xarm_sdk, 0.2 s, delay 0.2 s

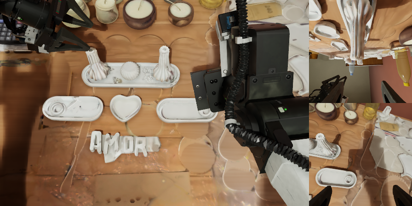R 334 -198 179, 72 -4 -70, 14 -97 20, 93. L 447 87 154, 2 -77 -64, 100 0 4, 58. Camera 43 -66 625, 46 1 -89, 1 -100 0
right.set_servo_cartesian([334.0, -197.7, 179.0, 164.1, -43.6, 19.5])
right.set_gripper_position(842)
left.set_servo_cartesian([447.5, 86.9, 154.1, 176.8, 50.1, 87.4])
left.set_gripper_position(525)

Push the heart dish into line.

right.set_servo_cartesian([333.7, -197.7, 178.7, 164.1, -43.5, 19.4])
right.set_gripper_position(845)
left.set_servo_cartesian([399.0, 135.0, 200.1, 167.1, 35.7, 85.9])
left.set_gripper_position(683)
